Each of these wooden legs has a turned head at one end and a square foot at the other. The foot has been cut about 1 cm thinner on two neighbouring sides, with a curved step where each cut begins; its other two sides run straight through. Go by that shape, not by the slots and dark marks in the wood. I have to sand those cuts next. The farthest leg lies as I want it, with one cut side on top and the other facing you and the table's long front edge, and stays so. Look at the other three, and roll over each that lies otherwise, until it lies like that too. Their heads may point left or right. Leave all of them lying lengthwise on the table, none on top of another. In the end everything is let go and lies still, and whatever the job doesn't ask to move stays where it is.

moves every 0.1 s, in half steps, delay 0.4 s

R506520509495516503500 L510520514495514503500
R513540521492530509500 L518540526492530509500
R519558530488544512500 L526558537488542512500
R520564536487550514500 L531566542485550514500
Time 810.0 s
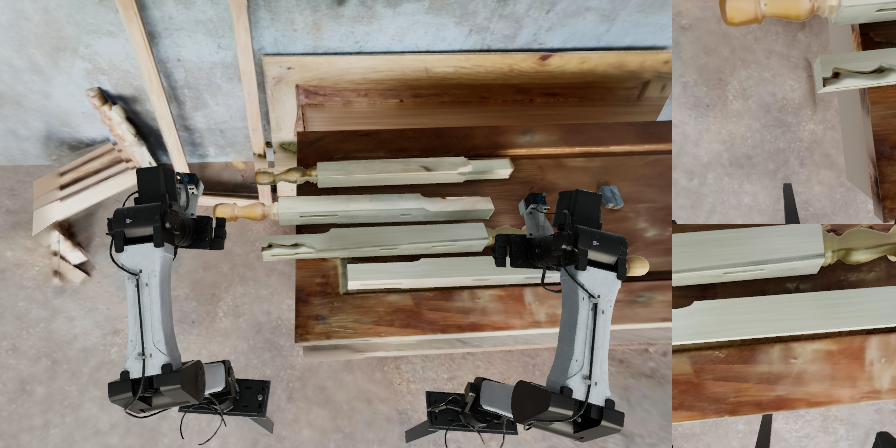C555 R600673350502588547600500496095 L429672362505588548600497494095

R521562538490552512500 L533562545487552514500
R521558538490554512500 L533560545489554514500
R521556538490556510500 L533560543489554514500
R521558538490556510500 L533560541489556514500
R520562534490556512500 L534562539487556514500
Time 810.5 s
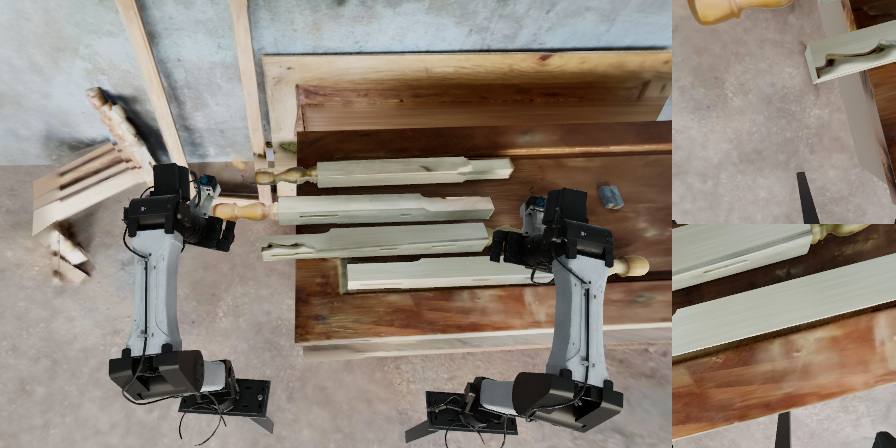C555 R603682354504592540597506477095 L432681367508591540597502477095

R523562533490556512500 L532564538487556514500
R521562532490556512500 L532564538487554514500
R523564533488556510500 L530562538487554514500
R523564531488556510500 L530558538489554514500
R523562531488556510500 L527552540489554514500
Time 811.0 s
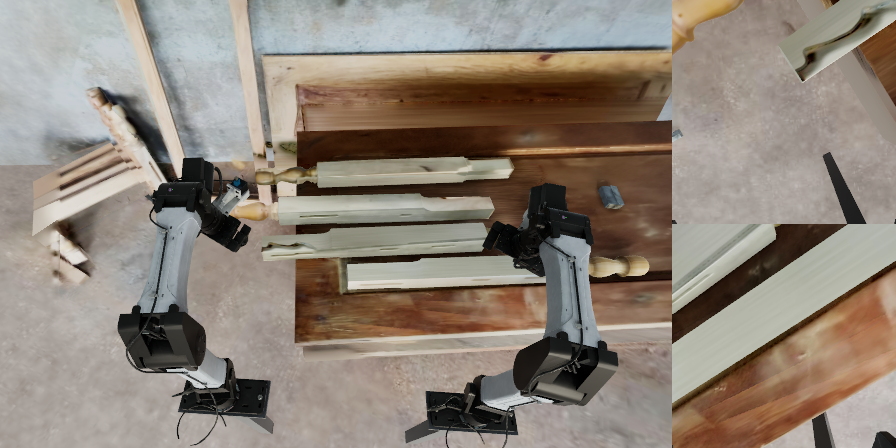C555 R607694360508595530584510446095 L439693376512595529584506446095

R525558533488558510500 L527550541491554515500
R524554535488558510500 L527550540489554514500
R528550536490558510500 L528554538487556516500
R529552532488558510500 L528554536487556516500
R526548527488554510500 L525552531487552516500
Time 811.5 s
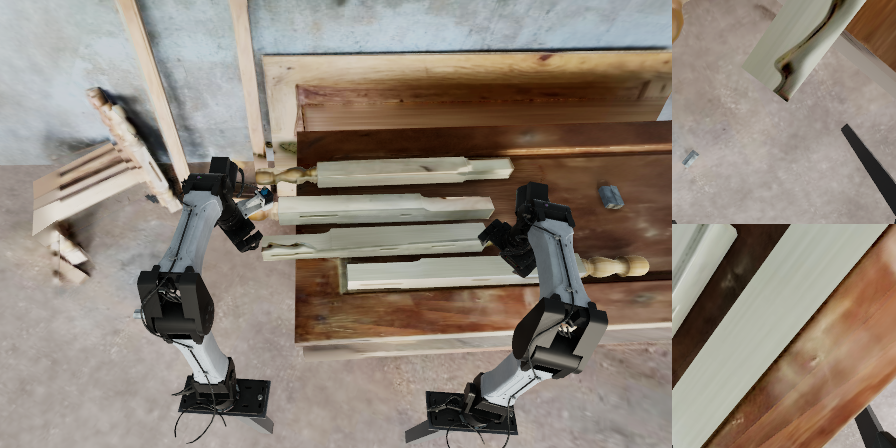C555 R609708366507598517562509422095 L445707384511598515562505422095

R520544522490548508500 L520546522487546514500
R514536515490542508500 L516536515488540512500
R507520507493530507500 L509522504488528508500
R507516507495526507500 L509518497489522506500
R505516505495522507500 L507518495487520506500
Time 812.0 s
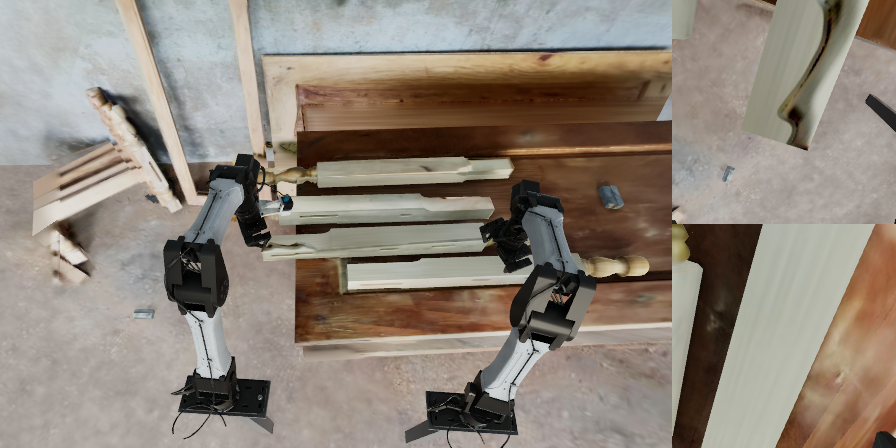C555 R614720374504600507533506406095 L451718393506600507534505406095

R506518503493520507500 L509520496487520506500
R506520503491518506500 L509522494487518506500
R504518501491516506500 L508520491487516506500
R505516497491516506500 L508516491487516506500
R503516494491516506500 L507516493487516506500
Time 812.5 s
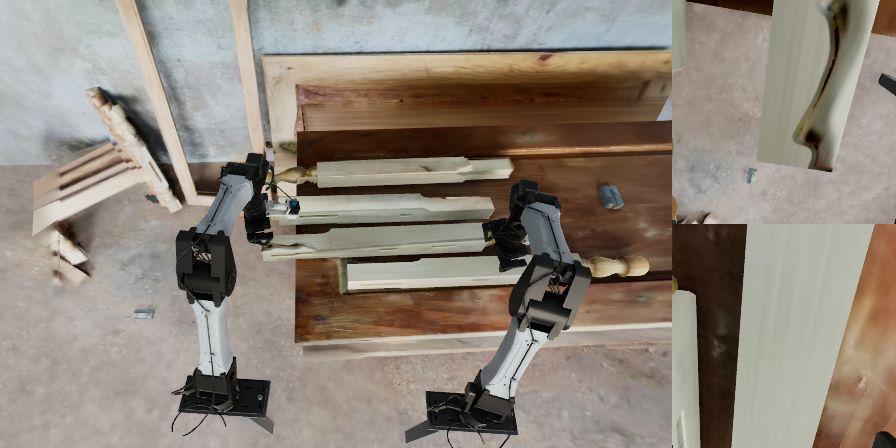C555 R616724377502600505516505401095 L453723397503600505519504402095

R501514492491514506500 L506516489487514506500
R500510490491510504500 L505512485487510504500
R500506488491506504500 L501508482489506504500
R500504488491504503500 L501504482489504502500
R500504488491504503500 L501504482489504502500
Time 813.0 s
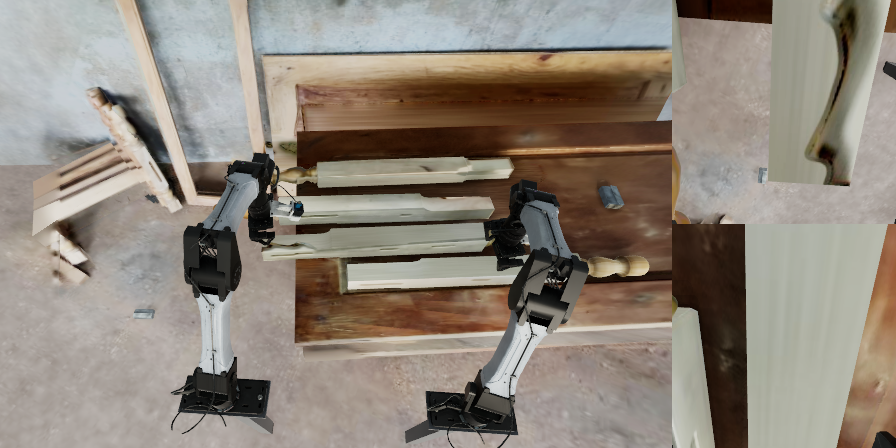C555 R617727379501600504508504400095 L455726399501600503510503401095

R499506486491504503500 L503504482489504502500
R500504488493502503500 L503506484492502501500
R500502490495502503500 L502506488494502501500
R499500494 L499504492
L499502496
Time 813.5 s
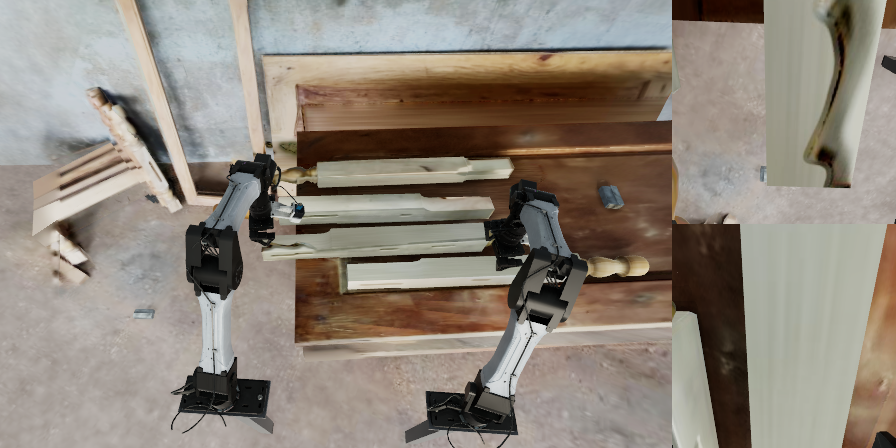C555 R617728379500600503505503400095 L455727398499600501508501400095

hold
hold
hold
hold
hold
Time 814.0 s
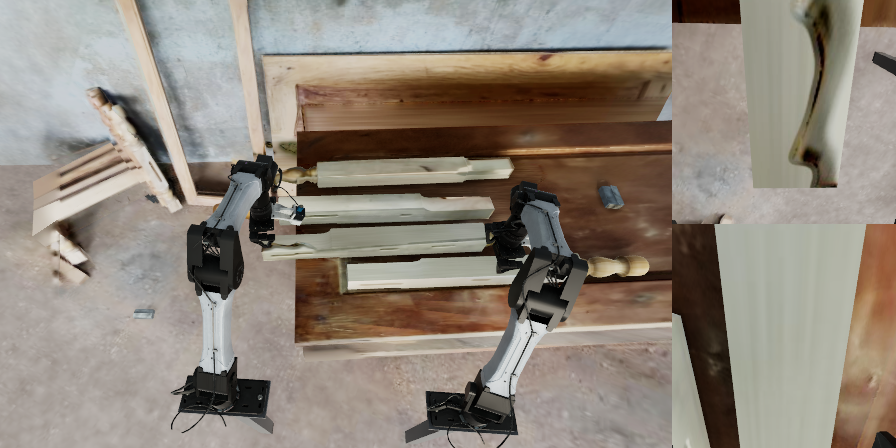C555 R617728377499600500504500400095 L455727397499600498506498400095

R508522501 L506522499501500494500
R514542499 L511544498502500490500
R523568496 L516570493501500484500
R530586493 L521576496506500479500
R522564500 L519546508509498481500
R517554507505496497500 L517532517514498480500
R510546510507496497500 L514524525516498480500
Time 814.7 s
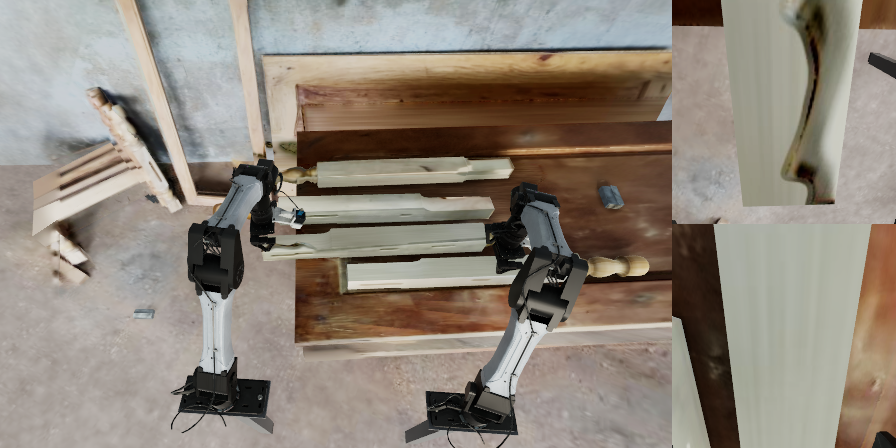C555 R618731377498600500503500400095 L456732395500600495506495400095

R507544507505496497500 L507528516511498482500
R506544503 L504524513509498485500
R504530503502496498460 L503510515508498487460
R504518501502496498460 L502504511508500491460
R504512501500496498460 L501502504505500493460
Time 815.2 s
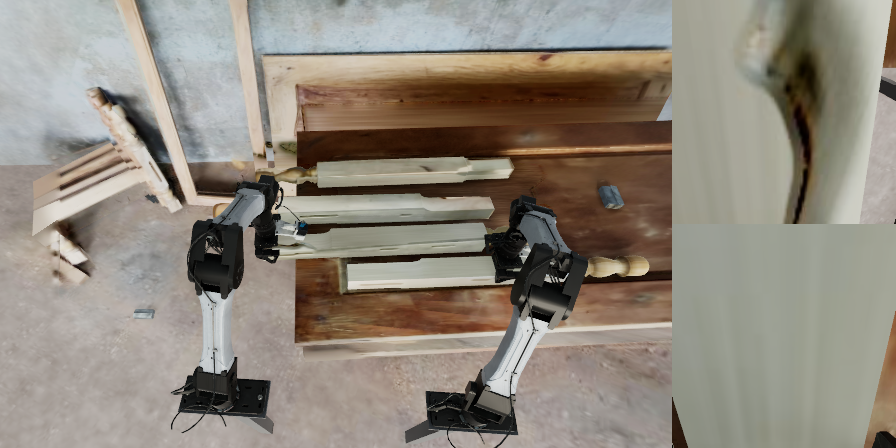C555 R621742376498600500502500400095 L458745393508600494505494400095

R504512503502496498460 L500502498501500494460
R504510503502496498460 L500502498501500494460
R504510503502496498460 L500502498501500494460
R504500503
R504490503
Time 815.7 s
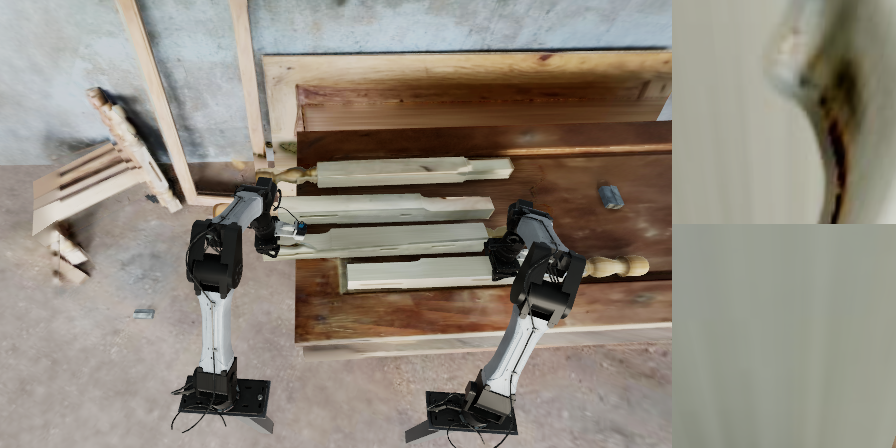C555 R621745376498600499502499400066 L459746395511599497505497400056

R504484503
R504478503
R504472503
R503466505
R503460505
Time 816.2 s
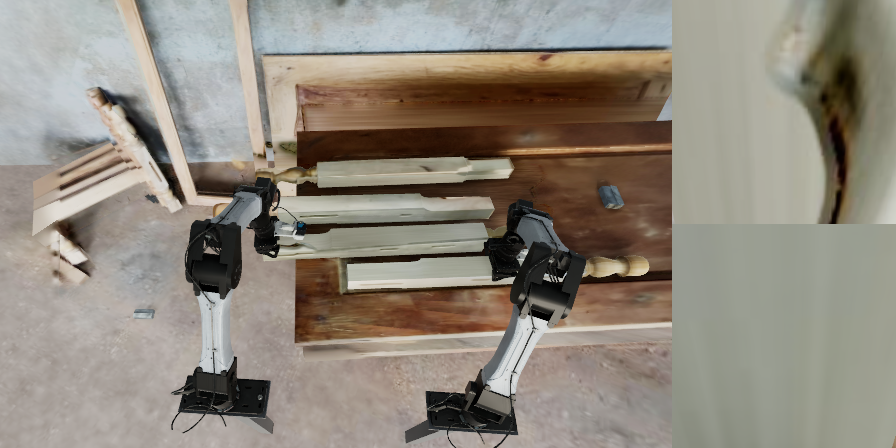C555 R621745376498600499502499400066 L459746395513599498506497400056

R503456505
R503452505
R503452505
R503452505
R503452505
R503452505
R503454505
R503456507506498499490
R504458511509500497490
R504464513509504497490
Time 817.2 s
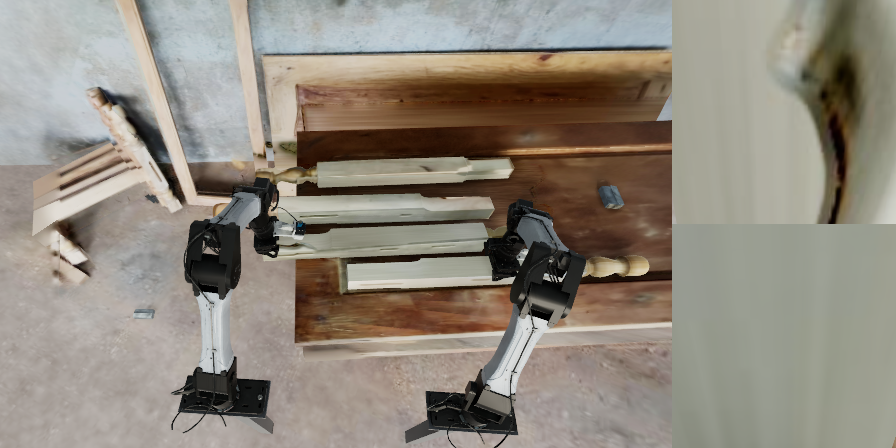C555 R621745376498600498503498400066 L459746395514599498506497400056

R504470511509504497490
R503476507507504497490
R501478504507504497490
R501480504506504499490
R501482504506504499490
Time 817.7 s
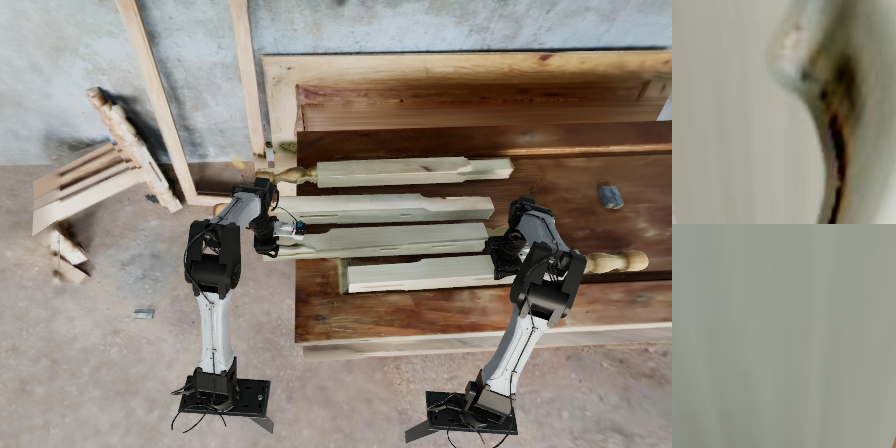C555 R621742376498600497505497400066 L459746395514599498506497400056

R501488504
hold
R500506502
R500506502
R500506502
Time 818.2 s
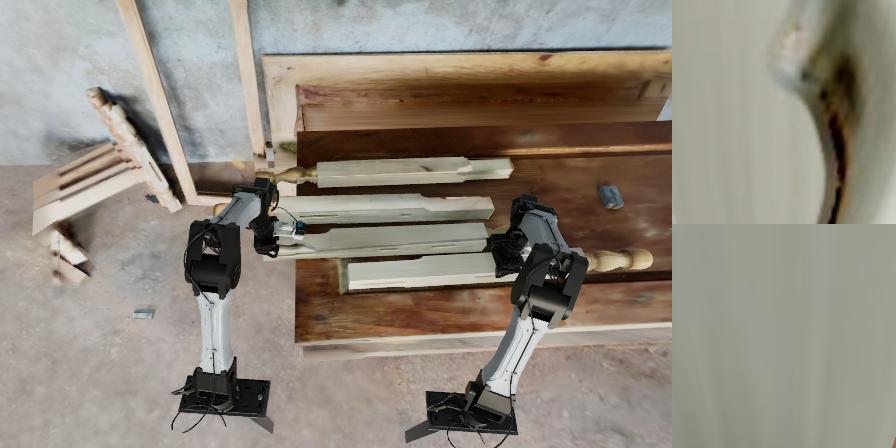C555 R621739376498600499504499400066 L459746395514599498506497400056

R500506502
R500506502
R502506500
R502506500
R502506500
R500506500
R500506502
R500506502
R503498507510498500490 L500498510512500502490
R504492511520496500490 L500494522524500502490
R505486497529496499490 L500490520534500502490
R504474480535496498490 L498486520540500505490
R503466472541496499490 L499482518544500506490
R504466476545496498490 L499480518546500506490
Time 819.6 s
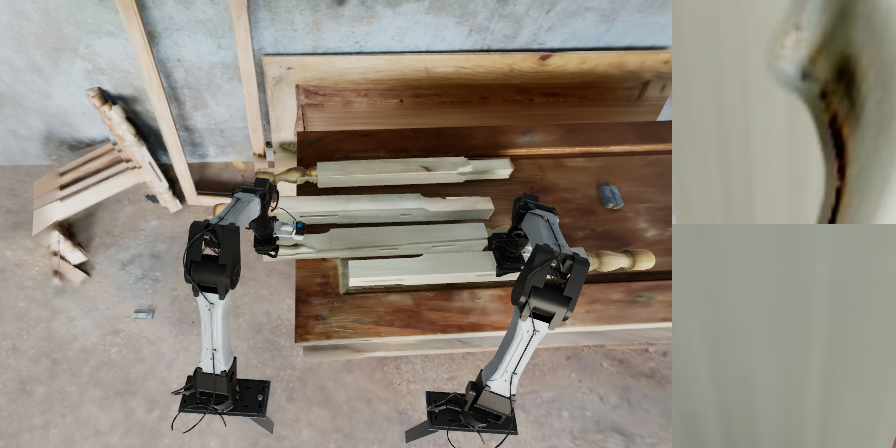C555 R622739377498600501503501400066 L459746395515599500506499400056

R506476491547496498490 L499480516546498506490
R509486508551494497490 L499480516546498506490
R508492522553494497490 L499480514545498508490
R508490532558492496490 L498478514545498508490
R507484540560492497490 L498478514545498508490
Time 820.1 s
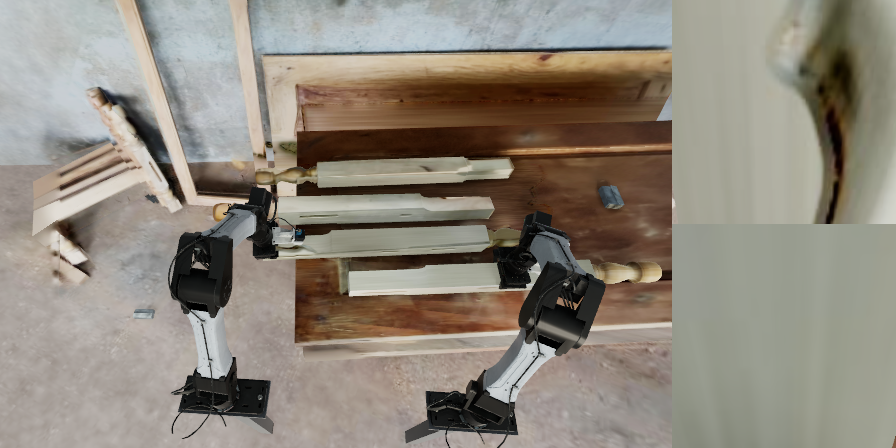C555 R621738365497599514502514401066 L459744394515596522506521402056

R510478548564492495490 L499476514546496506490
R509474552565492498490 L500476512548496507490
R509476552565492498490 L500474512548496507490
R511476551565492498490 L500472512548496507490
R509476550566492496490 L500470512548496505490
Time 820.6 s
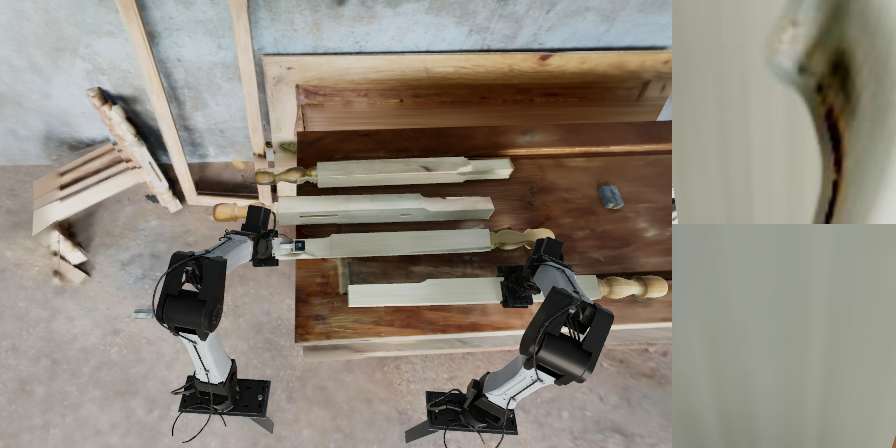C555 R621740357497595530501530405066 L459742392514588545505545411056

R511476551566490496490 L500470510548496505490
R511474549566490496490 L501468508548496505490
R511474549568490494490 L501466508548496505490
R512474547568490494490 L501462508550496503490
R511476543566490494490 L501466506548496503490
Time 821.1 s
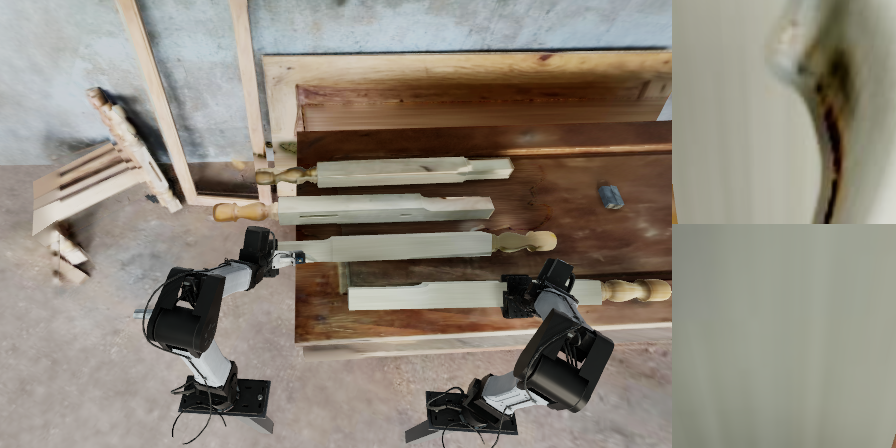C555 R621739354497586551500551414066 L459741389513574566503566425056

R509480538564490493490 L499468508548496503490
R508484534558492492490 L499474506542496504490
R507488528554492494490 L499480504538496505490
R504494523543492496490 L498492502526496505490
R502500521535494496490 L498504498517498505490
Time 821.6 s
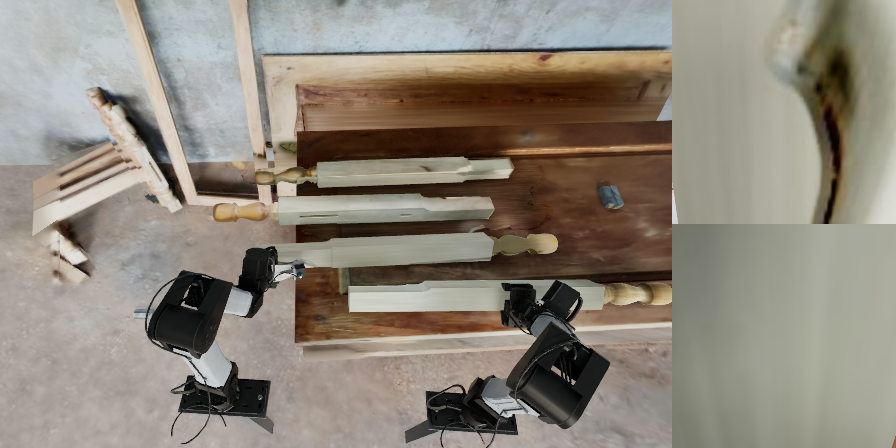C555 R622739353496572570499570428066 L459741386512556582502583444056

R500500520529494497514 L498504500509498504539
R500498520523494496513 L498504502506498503539
R498498520519494495512 L497502504502496502533
R496508513513494496500 L501482516507494495500
R496508511513494496500 L502474521510492492500
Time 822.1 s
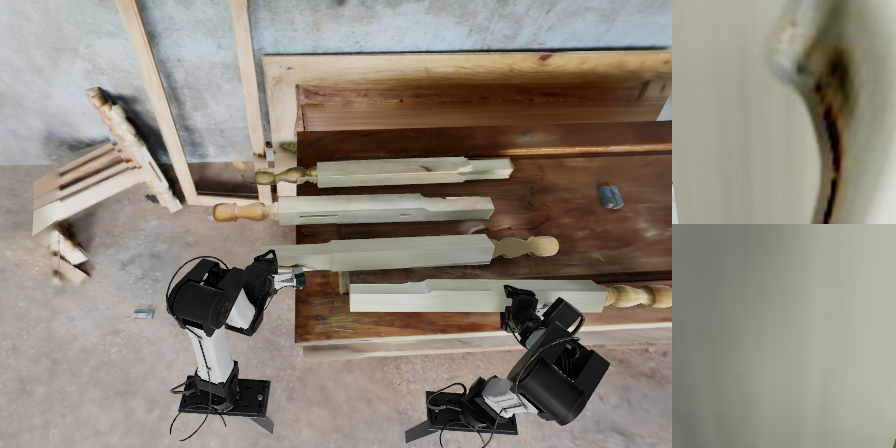C555 R622739353497558581498581442066 L459741384512541590500591458058

R496508511513494496500 L504474521510492492500
R496508511511494496500 L504474521510494490500
R497498495509494496500 L499488514510494492500
R500484480507496495500 L493506503507496493500
R494478454502496500500 L474524485494504497500
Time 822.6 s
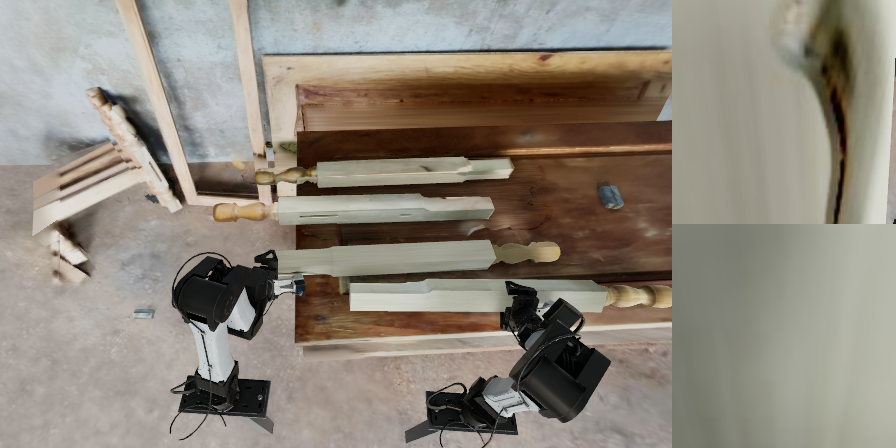C555 R623738354497554584498584446078 L459745382511545589495590456094

R490480433493498503500 L456534472482512499500
R487486439485498503507 L434518474478510498500
R484496452477496504506 L427510477474510497500
R482508466474496508500 L447512478476510500500
R489506472468498506508 L452508483470512499500
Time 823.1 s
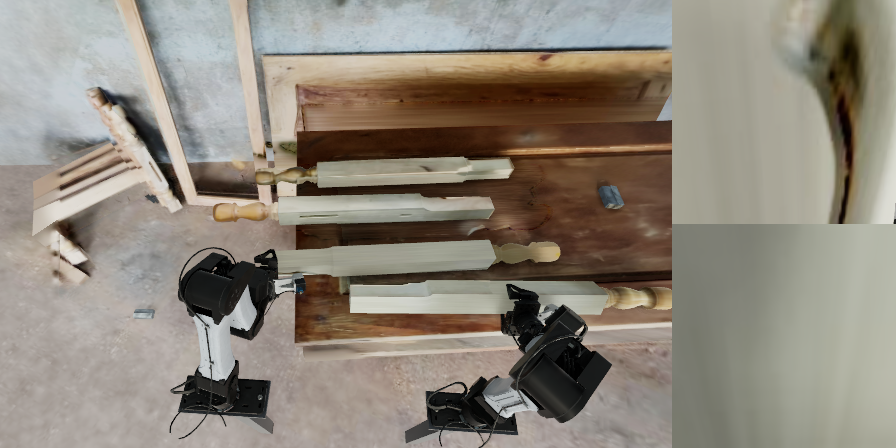C555 R623737350496551586498586449079 L457746383511544589498590456094

R491506472461500503508 L452506493466510496500
R498502477464502499505 L460500499470510497500
R493514472455502502500 L460494505468508496500
R488528467448504505500 L465500502460510495500
R488528467448504505500 L467494504465508494500
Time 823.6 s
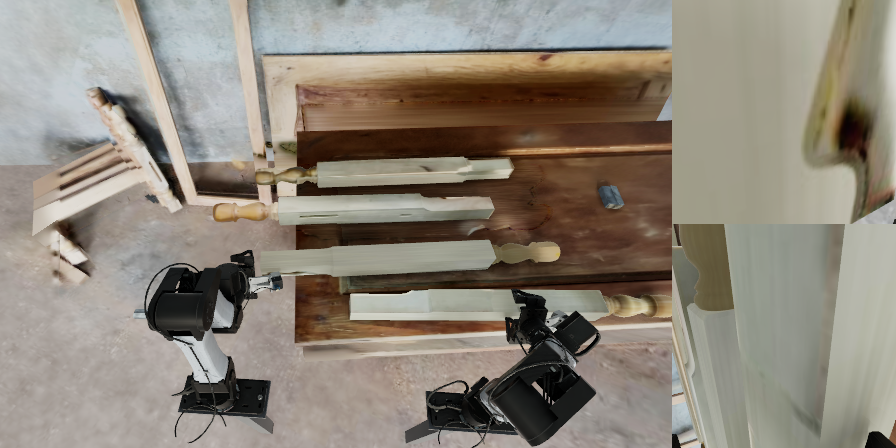C555 R623732345496557582499582443090 L441745382509553584500585447094

R490526468446504504500 L463484512465506494500
R490530466440506503500 L469486515461508493500
R490532466444506504500 L474490511463508493500
R490530466442506504500 L473496515461506493500
R490532464438508505500 L475508514453506491500
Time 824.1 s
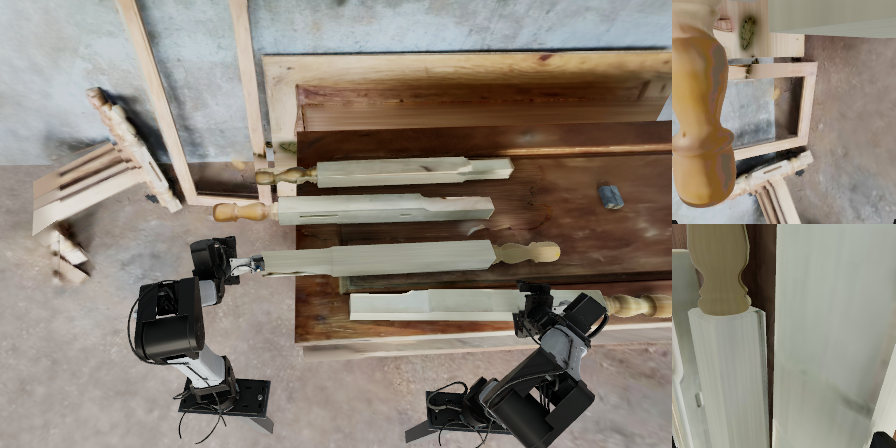C555 R624726346497568574502574432092 L430738389509563577502578437094

R490530466444508506500 L482512507457506492500
R492528466442508504500 L479504516457504492500
R491528462436508503500 L479504516453504491500
R491528462443508502500 L481510513459504493500
R491526462441506501500 L481510515458502494500
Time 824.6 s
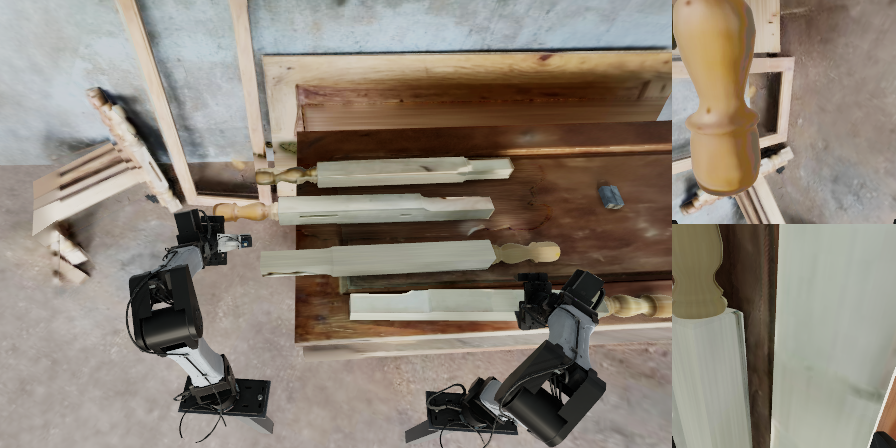C555 R624725349497581558504558419092 L422730400510574567502567426094

R492528456441508501500 L484516509456502494500
R493526458443506500500 L483512517460502495500
R493524458449504499500 L488514510467502494500
R494524456456504498500 L494518497472502495500
R495522460460504499500 L496516497478502496500
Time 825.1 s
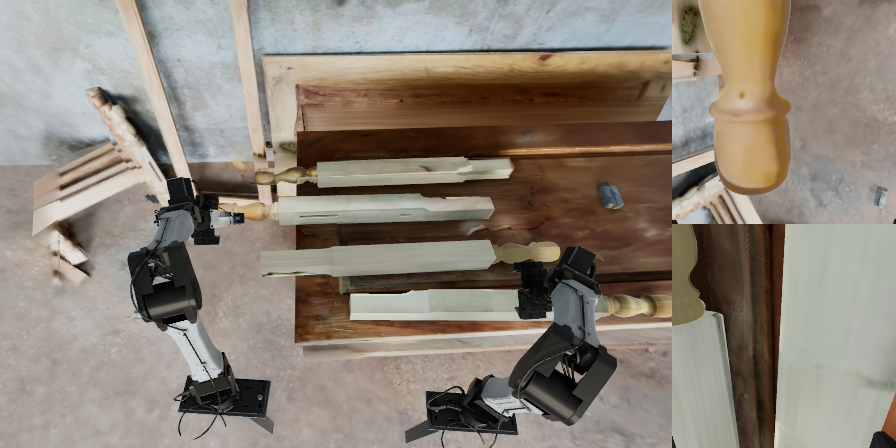C555 R623725351497591541504541409092 L417727410512584553503553415094

R497522463464502498500 L496516497482502497500
R497520463466502498500 L498514500484504497500
R497518461466502498500 L498514498486504498500
R497518461468502498500 L498514498488504498500
R497518463468502498500 L498514498488502498500
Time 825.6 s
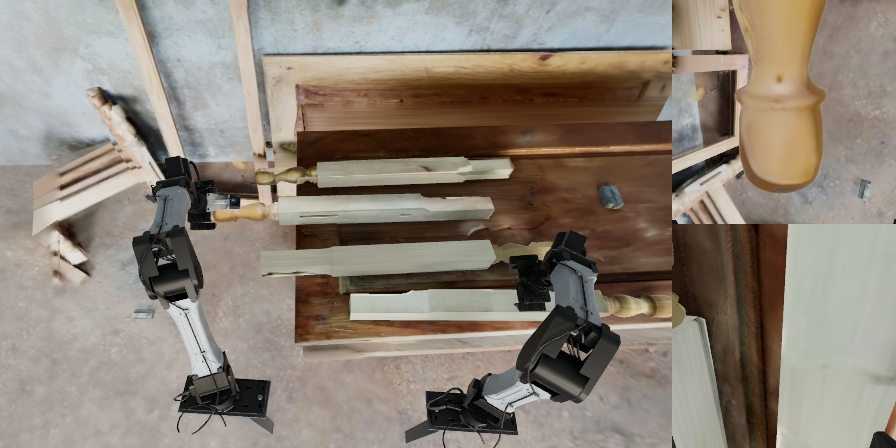C555 R623725354497596529503529404092 L414725418512589544503544410094

R495518460468500498500 L498512500488502498500
R495518460470500499500 L498512500490502498500
R495518459470502499500 L499514492491502496500
R496518457472502497500 L502516486489504496500
R496520457472502497500 L502516486491504496500
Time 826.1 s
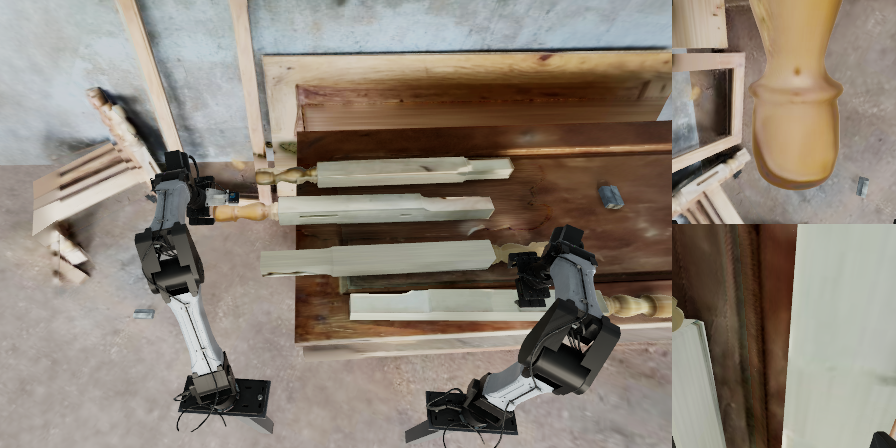C555 R623725355497597525504525403092 L412725421511590542503542409094

R498518457472502497500 L502516488491504496500
R497516461476502500500 L502516486491502496500
R498512467482500499500 L504516487492502497500
R498504477488500500500 L504514491492502497500
R499502486494500501500 L503508492
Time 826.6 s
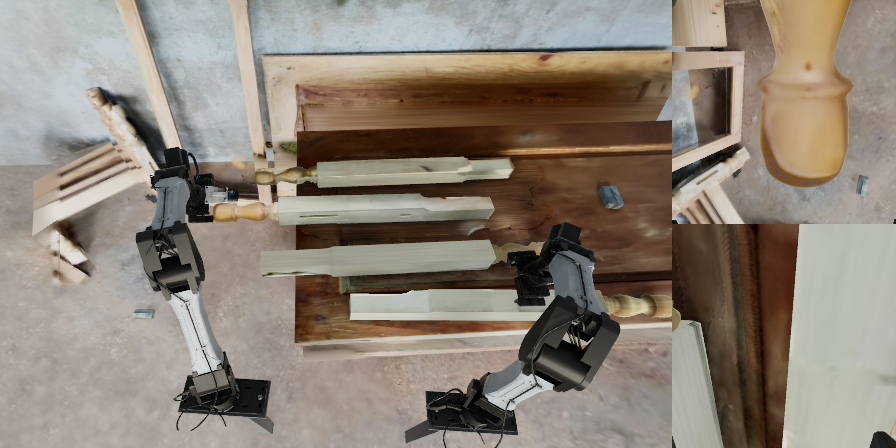C555 R623726355498598522504522403092 L412725422511590541503541409094

R497500493 L503506496
L504502499
L502496500
L502496502
L502496502
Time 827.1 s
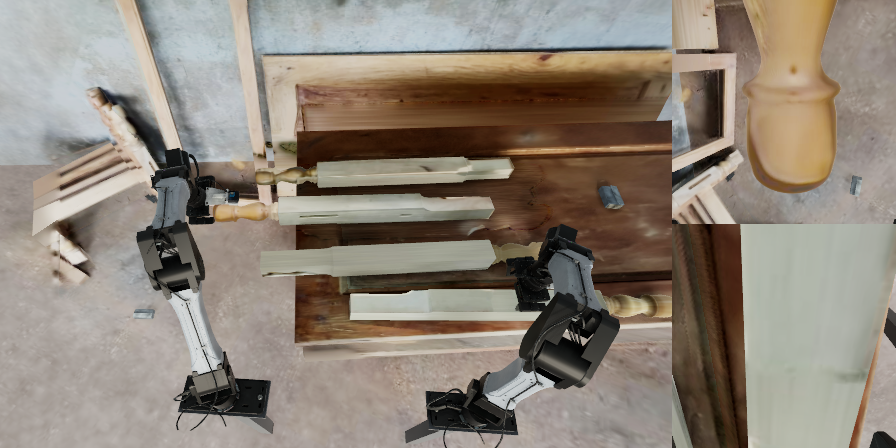C555 R623727350498599512503513401092 L412727421512592538503538407094

L501496504
L500496502
hold
hold
hold
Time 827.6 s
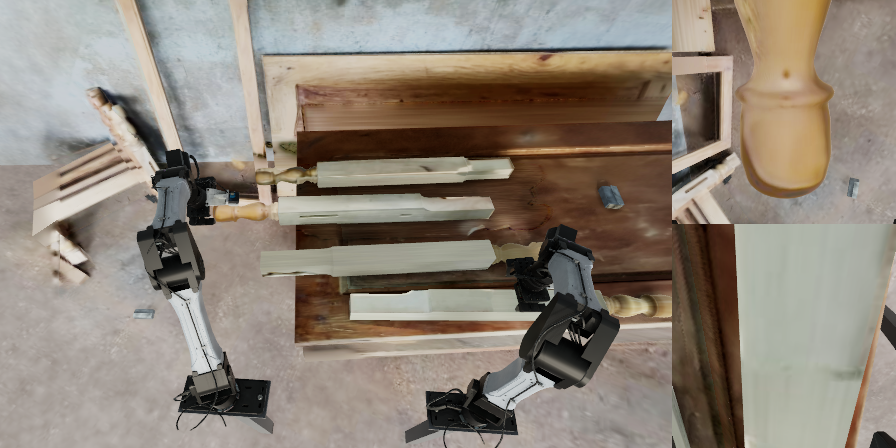C555 R623727350498599512503512401092 L413727421513592537503537407094

R504518503498502498500 L505520505494500499500
R508536501494506497500 L508542510486498499500
R507558495488506498500 L513568521480498498500
R502574486484508497500 L516588521476498500500
R499574482482506499500 L520588516476498500500
R499564484484506497500 L516576511477496502500
R500548488489504496500 L509554506483496503500
R500538490491504496500 L504540503487496502500
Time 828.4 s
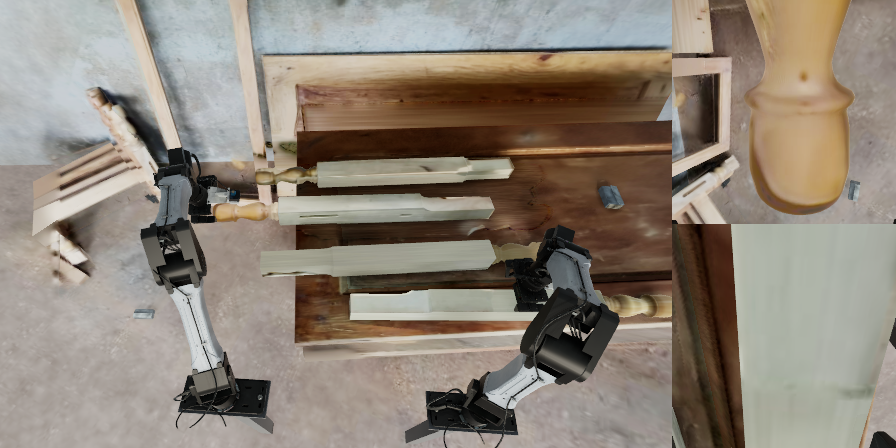C555 R624732350498600510502510400092 L413732425514593535502535406094

R498526487492502497460 L501526494489496502460
R498520489492502497460 L499518494491496503460
R497514491496502497460 L499514492493496503460
R498512502500502500460 L498510498497496504460
R498512502500502500460 L498510498497496504460
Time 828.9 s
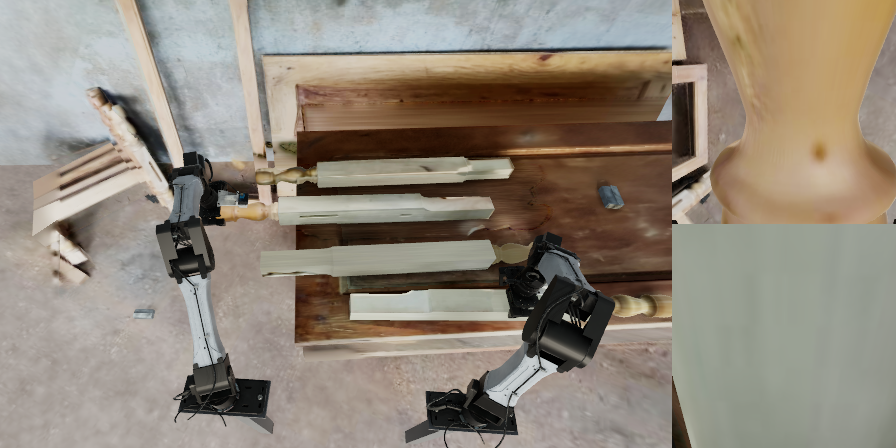C555 R624741349498600502499502400083 L416743429515595526502526404085

R498512502500502500460 L498510498497496504460
R498502502 L498500514509496504490
R500492502502500500490 L495490528524496504490
R500482512510500500490 L496480524533498506490
R502470523516498499490 L496464522542498506490
